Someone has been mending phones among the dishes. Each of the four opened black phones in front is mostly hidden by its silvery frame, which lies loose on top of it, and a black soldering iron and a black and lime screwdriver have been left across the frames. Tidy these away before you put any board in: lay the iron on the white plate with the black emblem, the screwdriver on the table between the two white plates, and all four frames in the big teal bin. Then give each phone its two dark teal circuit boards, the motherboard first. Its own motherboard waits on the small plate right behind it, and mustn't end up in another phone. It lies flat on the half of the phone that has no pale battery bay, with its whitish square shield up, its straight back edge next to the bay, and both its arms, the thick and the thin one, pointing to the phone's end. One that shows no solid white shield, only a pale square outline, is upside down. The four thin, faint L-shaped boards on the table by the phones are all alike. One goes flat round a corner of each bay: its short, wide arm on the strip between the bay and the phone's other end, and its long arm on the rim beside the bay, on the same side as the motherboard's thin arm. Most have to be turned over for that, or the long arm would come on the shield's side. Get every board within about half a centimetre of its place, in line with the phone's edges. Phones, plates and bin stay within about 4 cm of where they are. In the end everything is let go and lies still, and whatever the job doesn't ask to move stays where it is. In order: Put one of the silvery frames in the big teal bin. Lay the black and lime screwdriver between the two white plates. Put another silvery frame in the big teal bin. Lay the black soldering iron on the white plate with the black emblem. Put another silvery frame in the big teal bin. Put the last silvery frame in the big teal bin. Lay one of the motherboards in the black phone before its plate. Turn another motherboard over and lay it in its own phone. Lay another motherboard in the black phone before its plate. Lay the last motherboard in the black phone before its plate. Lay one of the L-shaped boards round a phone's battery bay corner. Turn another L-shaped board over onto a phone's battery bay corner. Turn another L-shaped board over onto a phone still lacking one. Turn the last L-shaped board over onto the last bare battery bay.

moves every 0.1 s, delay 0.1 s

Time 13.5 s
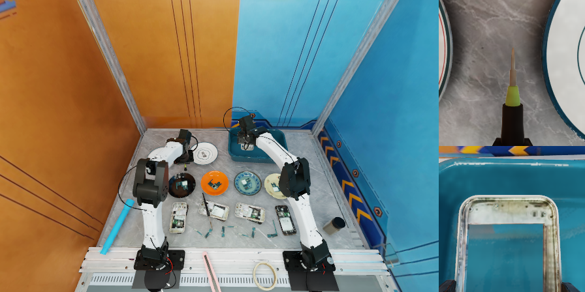C550 R539693428505575566600500492069 L452711399493594532598501518013

R496543506491498500500 L485505529
R499545497490498500500 L488507528502502499500
R497532498493498502500 L493504522503502499500
R496526500495498503500 L497505518503502498500
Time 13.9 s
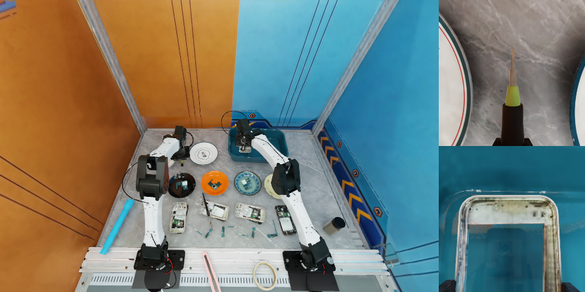C550 R538705431507579561600497493069 L446715407493595532598501519013

R497525500496498503500 L500505515504502498500
R497528501495498503500 L501506516504501498500
R497529501495499503500 L501506516505501499500
R497524502497499504500 L501503518506501499500
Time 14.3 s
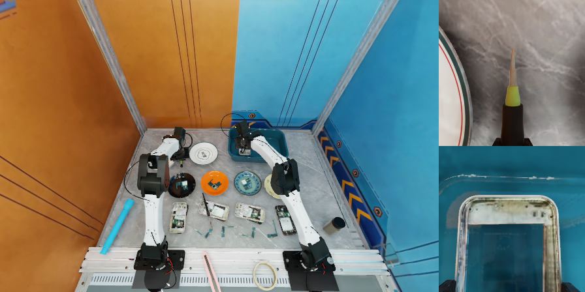C550 R538712431507582557600496493069 L445719407493595529598501519013

R496516503498499504500 L501499519507501499500
R495510504499499504500 L501498519507501499500
R495509505500499504500 L501498518507500499500
R495511504499499504500 L500500517507500499500
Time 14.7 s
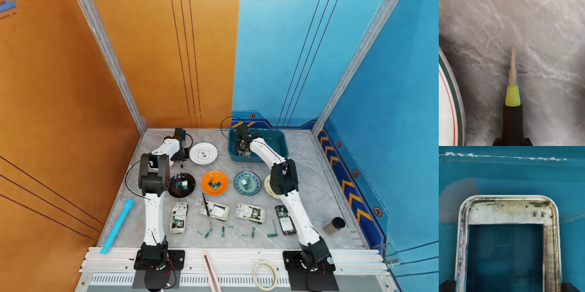C550 R538717430507583555600496494069 L445721408493595529598501518013

R496511504499499504500 L500503516506500499500
R496509504499499504500 L500502515505500499500
R496507504500499504500 L500502513505500499500
R496504504500499504500 L500503512504500499500
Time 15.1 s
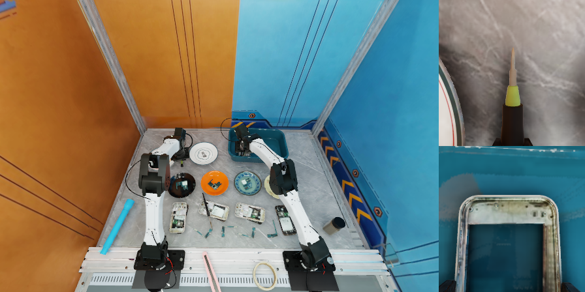C550 R538719430507584554600496494069 L445721410493595531598501518013

R496505504500499504500 L500503511504500499500
R496505503500499504500 L500502511504500499500
R496505503500499504500 L500502511504500499500
R497505502500500503500 L501502509503500499500
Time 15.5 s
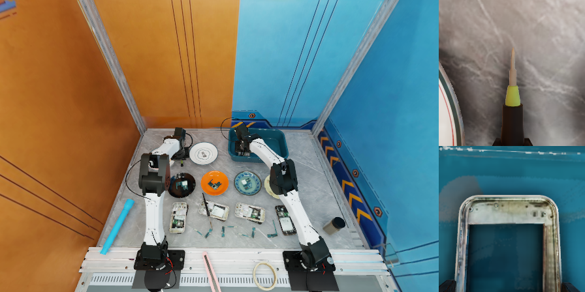C550 R538719431505584554600497494069 L445721411493594532598501519013

R498505501 L501502508503501499500
R499505500 L501503507
R499503499 L501503506
R500502499 L501503503
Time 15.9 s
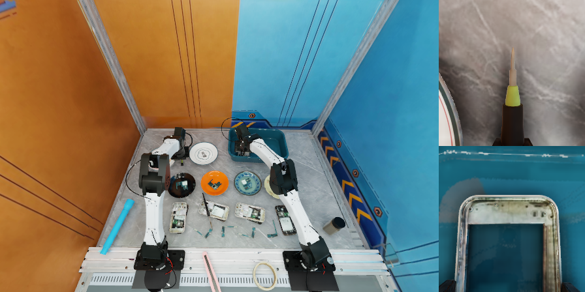C550 R537720431503584555600500494069 L445721412494594534598500518013

R500502499 L501503501
R500502499 L500503499
R500502499 L500503499
R500502499 L500503498
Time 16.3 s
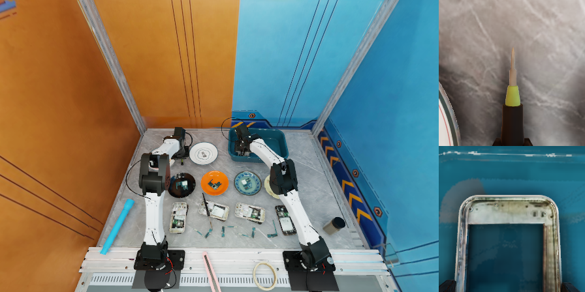C550 R537720432503584555600500494069 L445721413494593535598500518013

R501502499 L500503498
R500502498 L500503498
R501502498 L500503498
R501502498 L500502498
R501502498 L500502498
R501502498 L500503498
R501502498 L500502498
R501502498 L500502498
R501502498 L500502498
R501502498 L500502498
R501502498499500499514 L500502498499500500517
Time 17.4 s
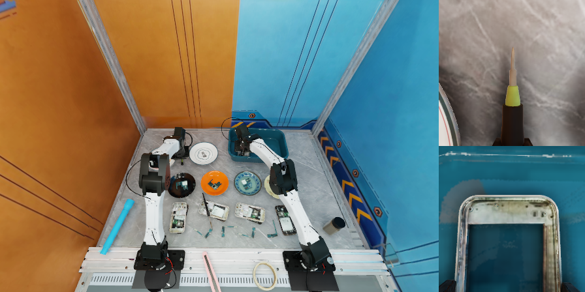C550 R537720432503583555600500494069 L445721413494593536598500518013

R501502498499500500509 L500502498499500500517
R500501499499500500505 L499503498499499500512
L498503496
L498503496
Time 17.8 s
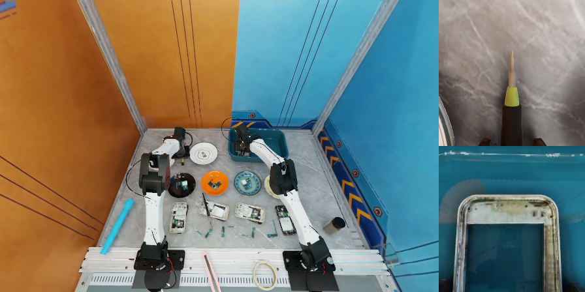C550 R537720432503584555600500494078 L445721414495593536598498517029

L498503496
L498503496
R500491499500499499500 L499497494
R500481499502499499500 L499491493
R500459500505500499500 L501478487
R500437502509500499500 L503464481
